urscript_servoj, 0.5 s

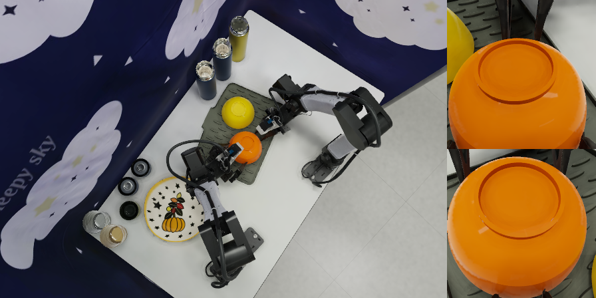R joints -6 93 33 -29 -56 -86, 230 -117 30, 12 82 -56, 99 -15 -1, 26. L joints -20 98 42 -13 54 62, 240 -3 42, -8 -83 -55, -100 7 4, 83. Camera 148 144 1180, 12 -11 -99, -70 -71 0
servoj([-0.1121, 1.6152, 0.5828, -0.5023, -0.9706, -1.5017]) # right
rq_move(182) # right
servoj([-0.3546, 1.7122, 0.7297, -0.2316, 0.9400, 1.0827]) # left
rq_move(24) # left

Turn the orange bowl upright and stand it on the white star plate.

servoj([-0.1508, 1.6599, 0.6068, -0.5785, -1.0024, -1.6150]) # right
servoj([-0.4747, 1.6422, 0.8763, -0.4338, 0.7942, 1.0342]) # left
rq_move(50) # left
